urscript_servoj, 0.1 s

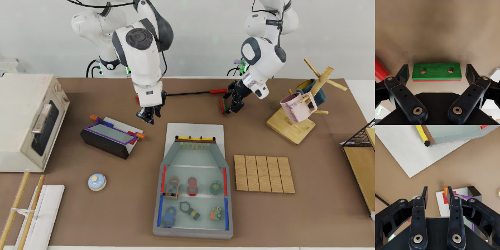R joints 17 9 11 -104 -1 114 -27, 531 -118 183, -2 1 -100, 83 -56 -2, 35. L joints 2 -16 -34 -160 -65 143 -63, 334 186 20, 0 -47 -88, 100 2 -1, 88. Camera 1060 -9 886, -58 1 -82, 1 100 1
servoj([0.2906, 0.1490, 0.1857, -1.8129, -0.0171, 1.9834, -0.4714]) # right
rq_move(152) # right
servoj([0.0366, -0.2737, -0.6011, -2.7886, -1.1331, 2.4948, -1.1073]) # left
rq_move(0) # left

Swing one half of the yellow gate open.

servoj([0.3368, 0.2648, 0.2019, -1.7069, -0.0676, 1.9996, -0.3983]) # right
servoj([0.0563, -0.3749, -0.5811, -2.7478, -0.9739, 2.3875, -1.1689]) # left
